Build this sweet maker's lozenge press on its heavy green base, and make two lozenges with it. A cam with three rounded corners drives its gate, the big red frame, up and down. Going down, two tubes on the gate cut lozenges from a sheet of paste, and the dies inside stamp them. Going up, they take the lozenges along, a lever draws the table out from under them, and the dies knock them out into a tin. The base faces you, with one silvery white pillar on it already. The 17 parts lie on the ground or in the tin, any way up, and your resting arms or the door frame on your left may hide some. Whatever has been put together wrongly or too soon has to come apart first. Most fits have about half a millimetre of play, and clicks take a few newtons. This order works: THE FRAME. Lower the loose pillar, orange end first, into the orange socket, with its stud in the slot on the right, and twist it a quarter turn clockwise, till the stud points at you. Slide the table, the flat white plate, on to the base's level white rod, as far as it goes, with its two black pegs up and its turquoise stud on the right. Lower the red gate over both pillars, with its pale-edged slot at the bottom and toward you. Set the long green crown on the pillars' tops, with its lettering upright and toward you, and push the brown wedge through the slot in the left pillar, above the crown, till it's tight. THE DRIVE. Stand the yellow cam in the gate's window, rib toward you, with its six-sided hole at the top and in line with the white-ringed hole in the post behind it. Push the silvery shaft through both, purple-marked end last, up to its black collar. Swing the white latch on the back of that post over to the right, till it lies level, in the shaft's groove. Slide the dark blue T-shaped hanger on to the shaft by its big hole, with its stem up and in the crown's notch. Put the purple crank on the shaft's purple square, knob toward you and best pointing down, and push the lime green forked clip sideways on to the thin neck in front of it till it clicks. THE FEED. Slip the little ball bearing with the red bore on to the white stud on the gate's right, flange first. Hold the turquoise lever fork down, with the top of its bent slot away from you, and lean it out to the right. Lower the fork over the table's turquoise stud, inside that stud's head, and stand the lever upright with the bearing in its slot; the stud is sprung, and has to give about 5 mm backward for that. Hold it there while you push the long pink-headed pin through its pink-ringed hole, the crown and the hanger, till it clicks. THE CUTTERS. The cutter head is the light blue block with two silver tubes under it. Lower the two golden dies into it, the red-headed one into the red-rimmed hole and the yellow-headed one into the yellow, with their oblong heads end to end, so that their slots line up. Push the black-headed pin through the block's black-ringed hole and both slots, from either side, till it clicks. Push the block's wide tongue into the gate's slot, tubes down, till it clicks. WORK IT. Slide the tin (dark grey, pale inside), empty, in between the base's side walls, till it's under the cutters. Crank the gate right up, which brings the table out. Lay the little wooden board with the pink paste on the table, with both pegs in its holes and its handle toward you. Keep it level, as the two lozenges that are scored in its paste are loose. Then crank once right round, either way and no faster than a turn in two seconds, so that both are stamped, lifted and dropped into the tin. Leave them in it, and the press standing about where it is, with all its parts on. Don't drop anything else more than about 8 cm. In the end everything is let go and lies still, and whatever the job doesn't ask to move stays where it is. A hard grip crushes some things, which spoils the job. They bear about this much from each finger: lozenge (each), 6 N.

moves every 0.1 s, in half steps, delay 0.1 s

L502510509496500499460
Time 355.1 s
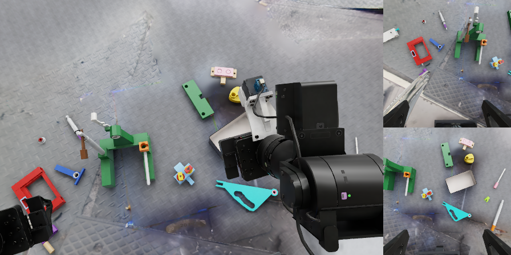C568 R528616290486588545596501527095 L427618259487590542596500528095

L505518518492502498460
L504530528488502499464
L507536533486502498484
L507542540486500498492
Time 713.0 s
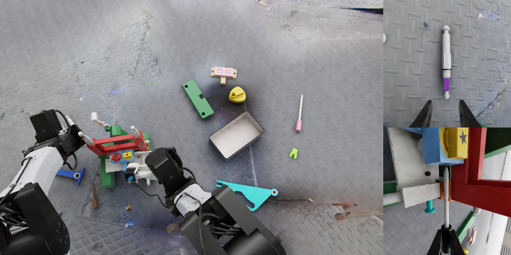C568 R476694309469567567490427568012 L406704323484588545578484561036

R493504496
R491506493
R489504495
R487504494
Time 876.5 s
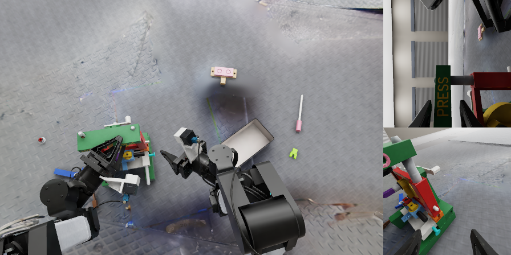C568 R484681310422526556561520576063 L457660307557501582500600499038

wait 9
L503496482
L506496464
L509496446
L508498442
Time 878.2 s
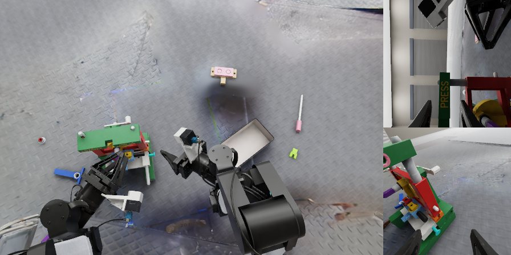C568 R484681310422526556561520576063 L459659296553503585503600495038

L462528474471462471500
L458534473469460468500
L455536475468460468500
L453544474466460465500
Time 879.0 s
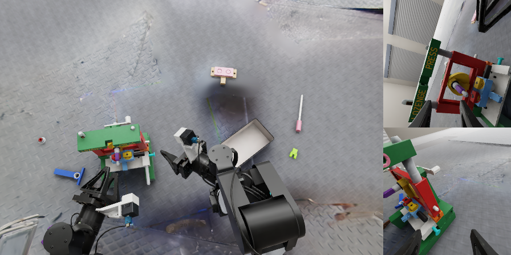C568 R484681310422526556561520576063 L449666287524516596534591476038

L455562466464460465500
L455562466464460465500
L456566465462460464500
L458568465462460464500
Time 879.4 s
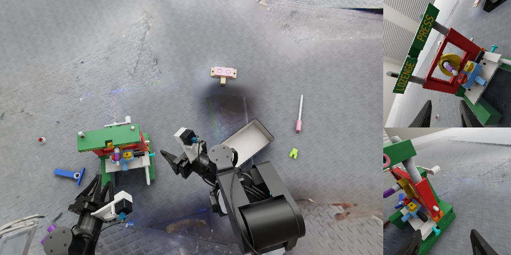C568 R484681310422526556561520576063 L443672283509527596551581472038

L460570464462460464500
L463574462462458464500
L463572460462458464500
L465568463462458464500
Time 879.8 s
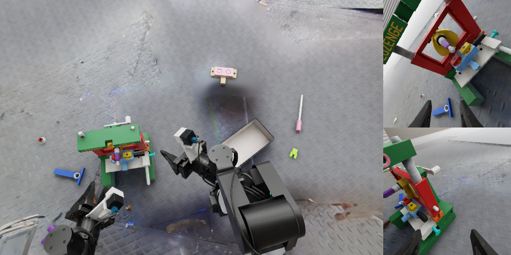C568 R484681310422526556561520576063 L437680280497541591567568472038

L466564465464460465500
L465560469464460465500
L466558472466458467500
L469556470466458467500
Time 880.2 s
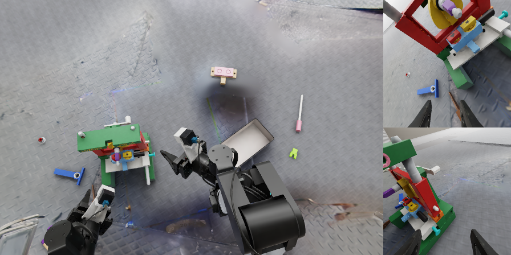C568 R484681310422526556561520576063 L433687276488556582582553476038

L473554471466458467500
L477554473466460467500
L479552471464460465500
L484554470464460465500
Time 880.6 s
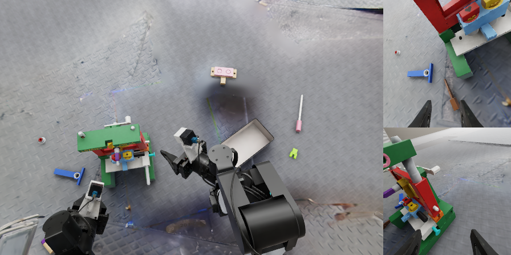C568 R484681310422526556561520576063 L429692274483568571591538486038

L487558467460458464500
L490560464460458464500
L495550467468468472500
L499546468468470474500
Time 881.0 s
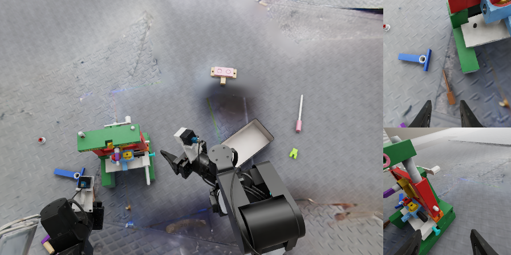C568 R484681310422526556561520576063 L426696273482579558597523499038

L499544468468470474500
L499536475473474478500
L501536475470472475500
L504540472466468472500
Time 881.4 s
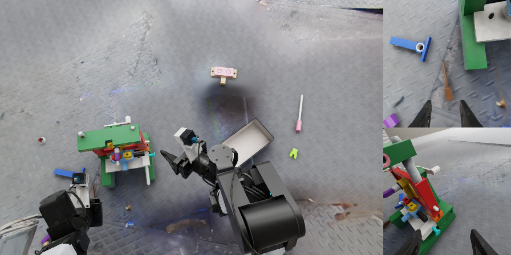C568 R484681310422526556561520576063 L425700272484587547599513510038

L503540474463464469500
L506538473462462466500
L509534467468470474500
L510530465474480480500
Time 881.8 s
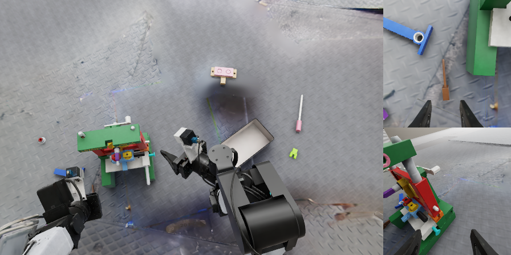C568 R484681310422526556561520576063 L424702273489593536597503523038

L510526463480488488500
L509524469484492491500
L505520476487494494500
L504520480489496495500
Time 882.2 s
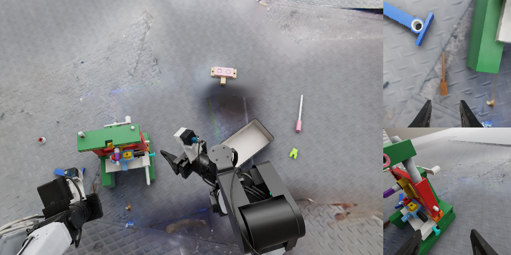C568 R484681310422526556561520576063 L425703270491595530596500528038

L502516486491498495500
L498508491
hold
hold
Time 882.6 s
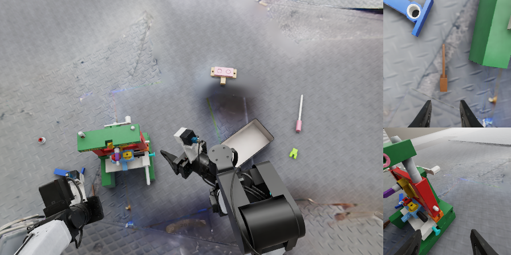C568 R484681310422526556561520576063 L426705268493596525596499529038

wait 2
L499512504
L496526507
L493536509498500499500
L492536512
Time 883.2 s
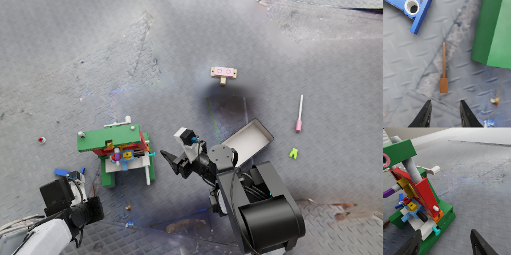C568 R484681310422526556561520576063 L426708268494597523595499530038

L489522516
L491516518505502504500
L491514516505502504500
L494514515
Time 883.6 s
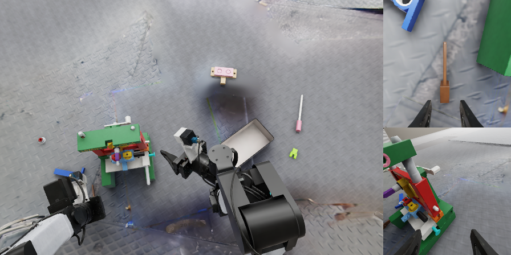C568 R484681310422526556561520576063 L425712268495597522595498530038

L494516513
L494516513
L494516515
L496512513
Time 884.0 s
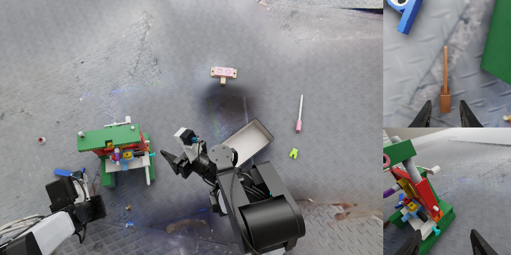C568 R484681310422526556561520576063 L425715269495597522595499530038

L497506510
L498502508
L498500508
L498500506
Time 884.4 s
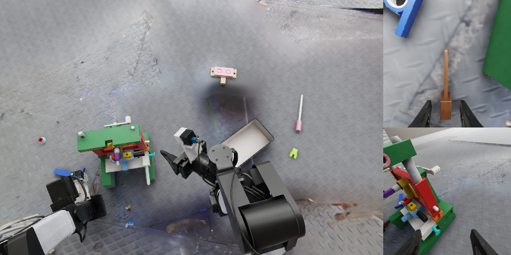C568 R484681310422526556561520576063 L424716270494597523595499530038

L499502504
hold
hold
hold
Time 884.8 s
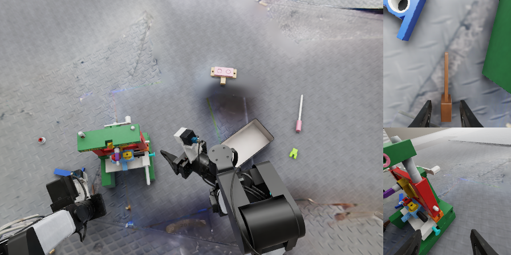C568 R484681310422526556561520576063 L424716271494597524595499530038

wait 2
L503502497
L503502497
L503502497
L503502497498500499462
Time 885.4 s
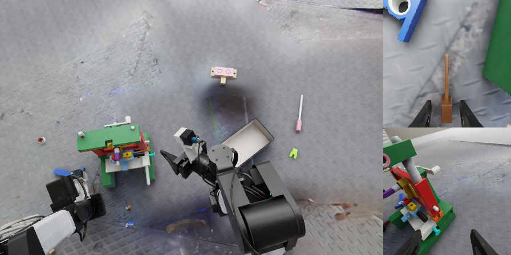C568 R484681310422526556561520576063 L424716271493597524596499530038

L503500497498500499462
L501500496498500499484
L504500495498500499489
L505500495498500499489
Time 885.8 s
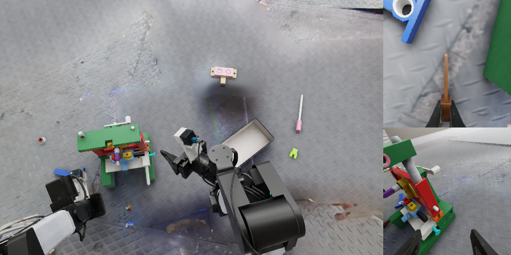C568 R484681310422526556561520576063 L424716271492597525596500530011

L504500495499500498489
L504500495
L504500495
L505500495
L505500495
L504500495
L504500495
L504500495
L505500495
L505500495
L504498495
L503498497
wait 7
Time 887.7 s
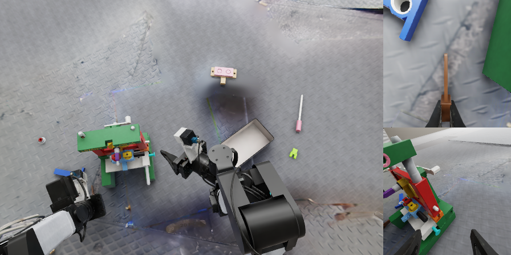C568 R484681310422526556561520576063 L424716271493597524596500530011

hold
L499484502
L502470501
L501456502
L497448510
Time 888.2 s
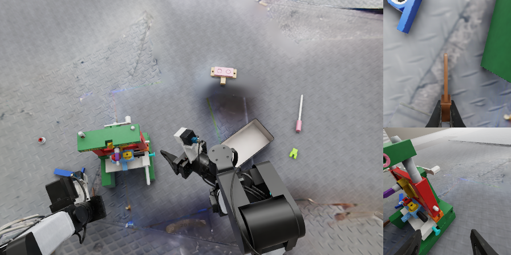C568 R484681310422526556561520576063 L425714269494597522596499530011

L491434545503508503490
L485422581501516502490
L475398601503522503490
L472384592504526501490
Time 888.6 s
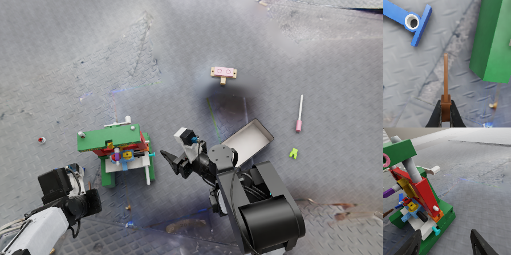C568 R484681310422526556561520576063 L424703275494597523597499526011

L477386552498528499490
L482386528494528498490
L480376517494528498490
L475364514498526499490
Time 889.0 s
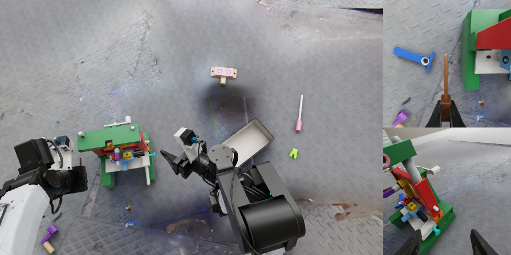C568 R484681310422526556561520576063 L420686287498597524599499513011

L481366509499526502490
L489374501499526502490
L502392494498524499490
L507404491498522499490
